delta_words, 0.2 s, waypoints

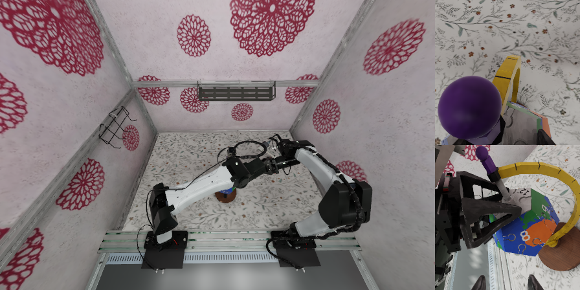R 178 555 311, -94 31 -13, 15 73 66, 36. L 53 576 318, -13 76 63, 99 8 11, 54. Camera 799, 0 77 64, 100 0 0

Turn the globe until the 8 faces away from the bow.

R right 0 tipaway 0 L left 5 up 2 near 2 tipnear 1 tipleft 1 open 1
